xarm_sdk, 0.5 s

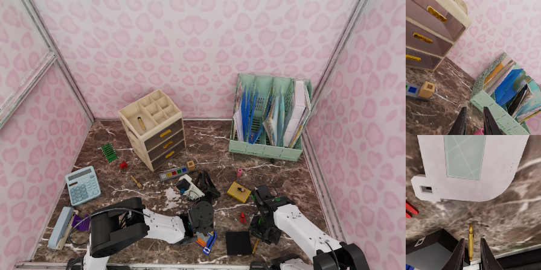R 131 -255 33, -7 4 -100, -49 -87 0, 23. L 300 -44 183, 100 5 0, 3 -75 67, 22. Camera -103 -57 912, 63 2 -77, 1 -100 -1
right.set_servo_cartesian([131.2, -255.2, 32.8, -179.9, 4.8, -29.1])
right.set_gripper_position(201)
left.set_servo_cartesian([300.0, -43.9, 183.3, 90.1, -48.2, 92.5])
left.set_gripper_position(196)

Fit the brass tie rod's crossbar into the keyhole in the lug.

right.set_servo_cartesian([134.3, -253.9, 16.6, -179.7, 4.1, -29.1])
right.set_gripper_position(204)
left.set_servo_cartesian([300.0, -43.9, 183.3, 90.1, -48.1, 92.5])
left.set_gripper_position(200)
